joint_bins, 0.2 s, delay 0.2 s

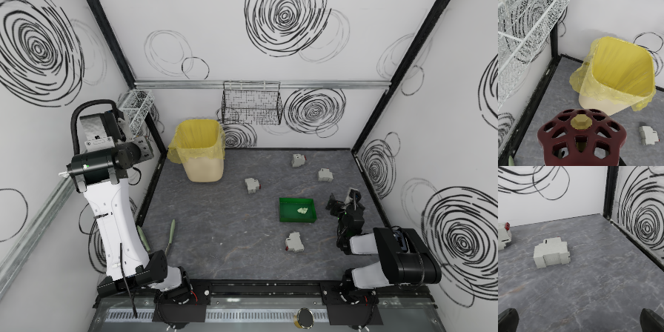R joints -2 84 10 60 15 7, 345 -356 102, 93 -28 -24, -30 -95 -5, 93. L joints 19 83 124 -77 8 -5, 317 391 445, 80 13 -59, 27 -95 16, 31. Camera -130 64 888, 65 0 -76, 0 -100 0

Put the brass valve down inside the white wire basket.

128 128 128 128 128 128 255 149 136 134 134 144 134 0
